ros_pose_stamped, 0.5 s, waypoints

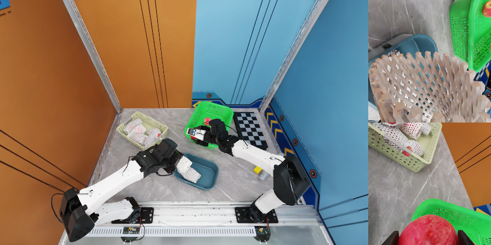R 367 -8 190, 57 65 -50, 79 -27 55, 59. L 219 79 171, 44 -45 -78, 57 -52 63, 60. Camera -135 50 879, 65 0 -76, 0 -100 0
right_pose: {position: {x: 0.3668, y: -0.0076, z: 0.1898}, orientation: {x: -0.623, y: -0.603, z: -0.496, w: 0.041}}
right_gripper: {position: 0.0587}
left_pose: {position: {x: 0.2192, y: 0.0789, z: 0.1714}, orientation: {x: 0.865, y: 0.375, z: 0.120, w: 0.312}}
left_gripper: {position: 0.0600}

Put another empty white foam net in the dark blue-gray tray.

right_pose: {position: {x: 0.4525, y: -0.0767, z: 0.1686}, orientation: {x: -0.770, y: -0.491, z: -0.397, w: 0.087}}
right_gripper: {position: 0.0174}
left_pose: {position: {x: 0.2183, y: -0.0303, z: 0.1499}, orientation: {x: 0.896, y: 0.387, z: 0.088, w: 0.200}}
left_gripper: {position: 0.0190}
